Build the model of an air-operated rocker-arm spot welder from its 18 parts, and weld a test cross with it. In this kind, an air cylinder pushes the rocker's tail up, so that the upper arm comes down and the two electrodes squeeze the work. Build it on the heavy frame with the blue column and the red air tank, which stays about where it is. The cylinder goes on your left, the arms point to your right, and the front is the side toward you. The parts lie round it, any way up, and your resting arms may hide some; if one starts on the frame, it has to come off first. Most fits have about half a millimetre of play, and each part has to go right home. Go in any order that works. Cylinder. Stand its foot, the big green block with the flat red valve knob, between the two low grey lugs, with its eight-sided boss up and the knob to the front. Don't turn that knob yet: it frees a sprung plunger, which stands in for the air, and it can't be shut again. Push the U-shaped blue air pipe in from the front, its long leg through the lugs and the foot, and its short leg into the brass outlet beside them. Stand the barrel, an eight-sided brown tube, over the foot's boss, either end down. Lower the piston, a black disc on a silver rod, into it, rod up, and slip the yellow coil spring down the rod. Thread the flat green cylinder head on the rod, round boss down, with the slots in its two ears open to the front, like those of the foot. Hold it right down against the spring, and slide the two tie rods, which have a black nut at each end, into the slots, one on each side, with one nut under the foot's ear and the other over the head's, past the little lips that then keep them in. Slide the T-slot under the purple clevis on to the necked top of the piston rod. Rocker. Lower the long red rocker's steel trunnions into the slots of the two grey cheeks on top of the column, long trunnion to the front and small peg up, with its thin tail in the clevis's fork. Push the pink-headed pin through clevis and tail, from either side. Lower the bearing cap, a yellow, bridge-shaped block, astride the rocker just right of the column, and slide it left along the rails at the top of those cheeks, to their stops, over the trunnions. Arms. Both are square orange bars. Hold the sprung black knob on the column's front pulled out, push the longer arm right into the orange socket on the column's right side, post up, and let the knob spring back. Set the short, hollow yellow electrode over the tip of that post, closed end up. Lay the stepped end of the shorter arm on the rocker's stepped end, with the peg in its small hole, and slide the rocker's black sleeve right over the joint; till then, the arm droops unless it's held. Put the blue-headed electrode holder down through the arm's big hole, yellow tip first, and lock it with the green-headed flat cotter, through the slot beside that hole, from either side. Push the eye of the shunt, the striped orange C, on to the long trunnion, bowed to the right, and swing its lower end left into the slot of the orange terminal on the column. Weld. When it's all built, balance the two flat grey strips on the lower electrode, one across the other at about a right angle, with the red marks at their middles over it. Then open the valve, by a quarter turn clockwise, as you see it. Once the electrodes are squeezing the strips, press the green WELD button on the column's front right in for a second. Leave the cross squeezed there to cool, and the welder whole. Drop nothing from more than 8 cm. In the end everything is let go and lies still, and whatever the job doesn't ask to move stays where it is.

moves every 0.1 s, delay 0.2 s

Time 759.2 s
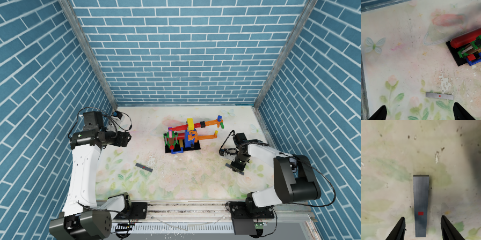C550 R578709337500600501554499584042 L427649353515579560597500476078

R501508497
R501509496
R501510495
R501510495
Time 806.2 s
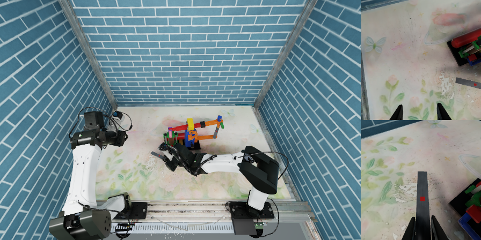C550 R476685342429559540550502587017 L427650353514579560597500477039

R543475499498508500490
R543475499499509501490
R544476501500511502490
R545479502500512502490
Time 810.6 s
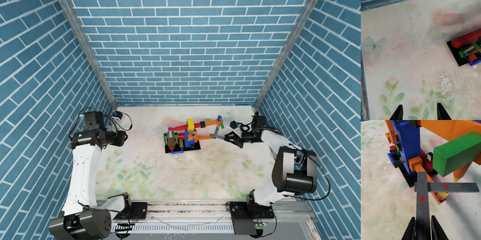C550 R562676369422554532539502592017 L427650353514579560597500477039

R510492521504501508490
R503491512503501507490
R496491510502501505490
R490492509501501504490
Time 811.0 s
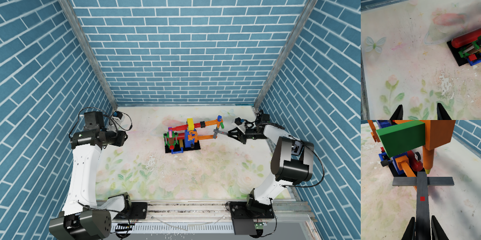C550 R568677376420550535540499592017 L427650353514579560597500477039

R486492508500500504490
R484493507500500503490
R483494506
R485495505
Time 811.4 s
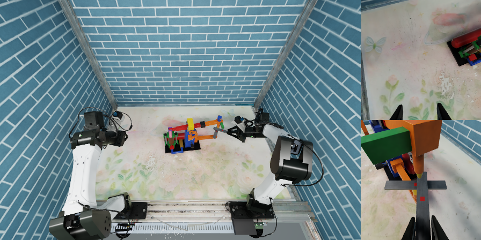C550 R567676379421549537541498591017 L427650353514579560597500477039

R488496504
R489497501
R488498498499499503490
R487498496498498503490
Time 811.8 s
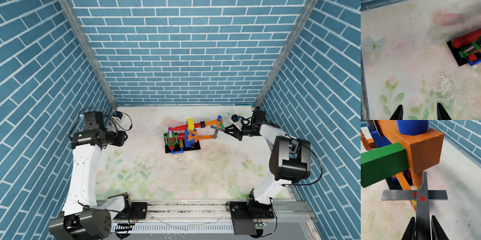C550 R563675381420548537541498591017 L427650353514579560597500477039

R487498495498498503490
R490497495499498503490
R493497496
R495498496
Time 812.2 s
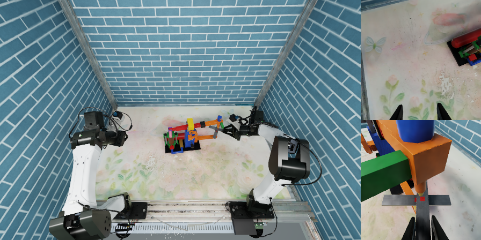C550 R561675381420548536540499592017 L427650353514579560597500477039

R495498495
R495498495
R495498495
R495497496
R496495498
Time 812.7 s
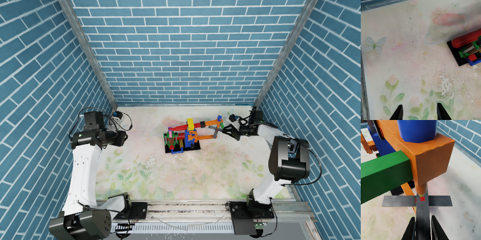C550 R561676381420548535540499592017 L427650353514579560597500477039

R497495498
R498494498
R498495499
R498495499
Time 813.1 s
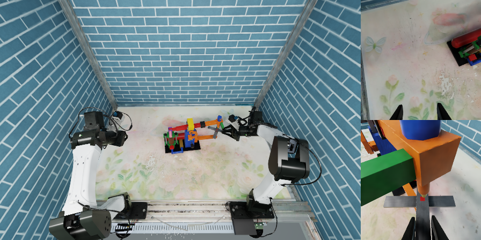C550 R560676380419548535540501592017 L427650353514579560597500477039

R499496499
R500497499
R500498500
hold
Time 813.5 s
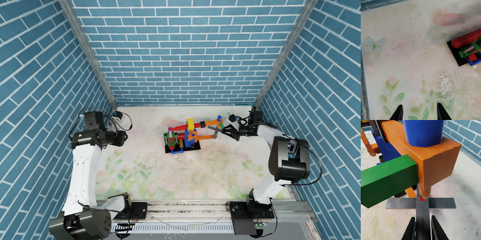C550 R559675380418546535539501592017 L427650353514579560597500477039

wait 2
R500503500
R500504500
R501506500
R501507500500501499490
R501508500
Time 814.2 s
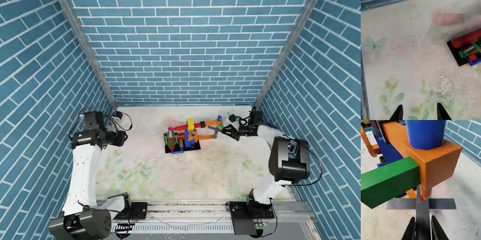C550 R559675380418546535539500592017 L427650353514579560597500477039

R501508500
R501505501
R501504502
R501503502
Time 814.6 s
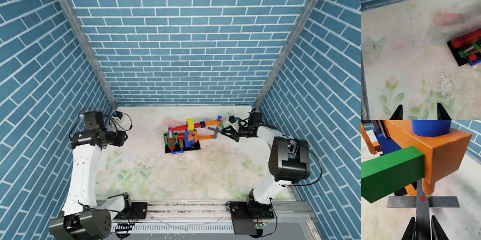C550 R559677379418546535539501592017 L427650353514579560597500477039

R501503502
R501503501
R501503501
R501503501
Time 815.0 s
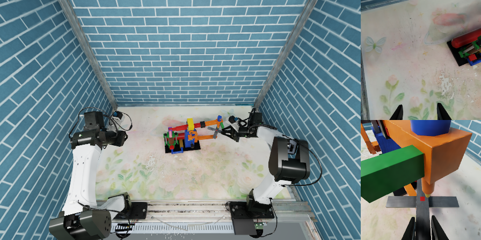C550 R559677380418546535540500592017 L427650353514579560597500477039

R501503501
R501503501
R501503501
R501503500
R501503500
R501503500
R501503501
R501502501
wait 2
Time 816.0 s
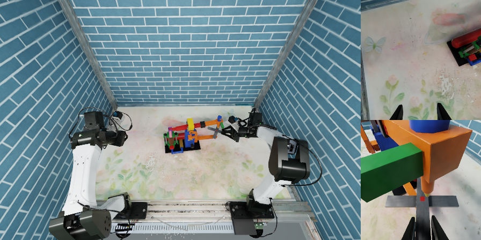C550 R560677380419547535540500592017 L427650353514579560597500477039

R500501500499500500526
R500501500499500500526
R500501500499500500521
hold
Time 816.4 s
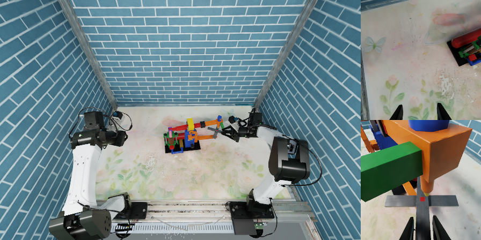C550 R560677380419547535540500592031 L427650353514579560597500477039

hold
hold
R502497500
R505494499501500500500
R507492499
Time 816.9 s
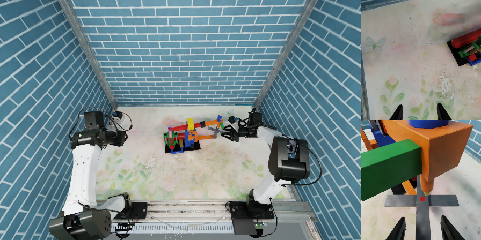C550 R560678380419547535540500592042 L427650353514579560597500477039

R508491499
R513485497
R518480495
R520476492
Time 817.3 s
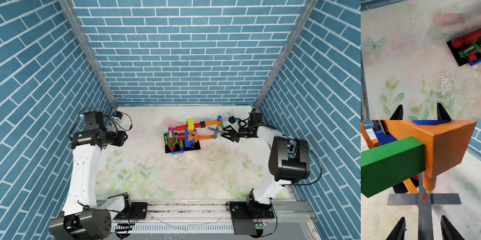C550 R560678379419548534540502592042 L427650353514579560597500477039

R519474489
R511478489502498502500
R504481491502498503500
R498483493503498503500
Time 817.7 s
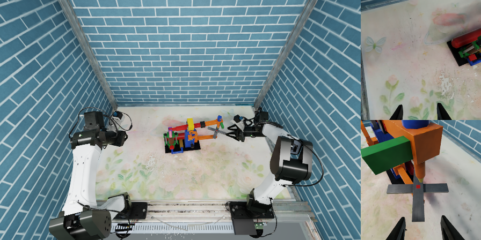C550 R567675378421550536542501591042 L427650353514579560597500477039

R498483495504498503500
R498483497504498503500
R498483497504498503500
R499484498504499503500
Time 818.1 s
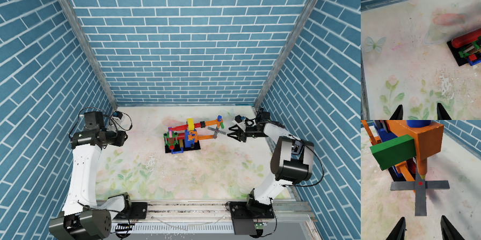C550 R568674377420550534541503591042 L427650353514579560597500477039

R500489499503499502500
R500495500
hold
hold
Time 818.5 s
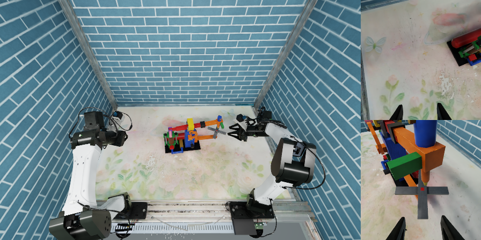C550 R567670376419547535539500592042 L427650353514579560597500477039

R500503500
R501503501
R500503500
R500502501
R500502501
R500502501
R500503500
R500502500
R500502500
R500502501
R500502500
R500502500
hold
